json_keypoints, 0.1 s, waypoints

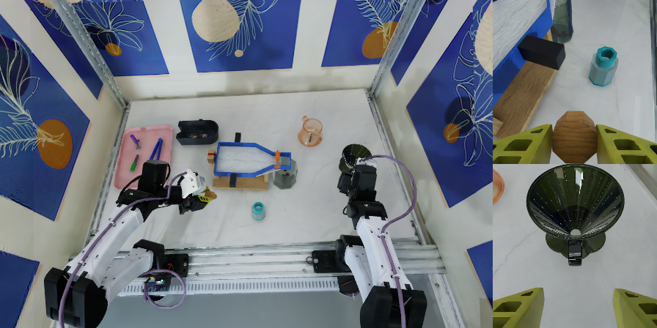R 249 -367 102, 72 -27 -64, -35 -94 -1, 47. L 183 125 156, 22 -81 -54, -97 -26 0, 28. Camera -177 -33 935, 52 4 -86, -1 -100 -5
{"right": {"points": [161.7, -335.2, 178.5, 260.5, -335.9, 102.4, 236.6, -399.0, 102.0]}, "left": {"points": [157.2, 222.6, 220.7, 160.3, 119.2, 155.5, 206.3, 131.4, 155.6]}}

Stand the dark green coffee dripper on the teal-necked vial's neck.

{"right": {"points": [195.7, -346.6, 147.1, 295.1, -346.7, 72.2, 272.4, -408.7, 71.2]}, "left": {"points": [158.0, 222.2, 221.4, 166.2, 120.8, 155.4, 201.2, 130.1, 155.3]}}
